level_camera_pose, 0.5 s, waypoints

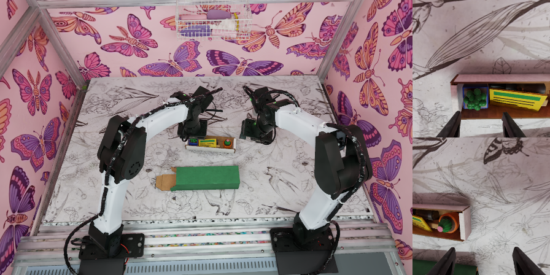R 161 791 510, -21 95 23, 97 24 -11, 60. L -45 812 531, 6 98 18, 99 -4 -10, 45. Camera 877, 0 84 54, 100 0 0
R540698377479595523597524489060 L489703383506598518599496490045

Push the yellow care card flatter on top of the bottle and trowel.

R540698378479595523597524489060 L488706384502598519600499491045
